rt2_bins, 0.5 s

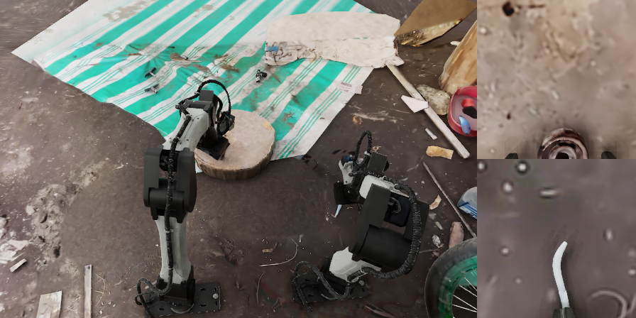R 271 -314 16, 39 0 -92, -2 -100 -1, 1. L 425 91 86, 14 -12 -98, -64 -77 1, 53. Camera -128 44 878, 55 -3 -83, -8 -100 -2

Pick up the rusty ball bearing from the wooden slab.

0 128 128 128 128 128 128 255 128 128 130 127 128 129 255
